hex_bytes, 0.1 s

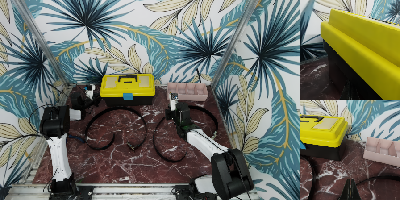R 126 708 519, -24 40 89, 97 0 26, 0. L -305 804 675, 67 13 73, 74 -22 -63, 0. Camera 894, 2 79 62, 100 -2 0

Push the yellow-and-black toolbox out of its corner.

800800800800800800FFF7FA7ED7F17F78057F2FFF
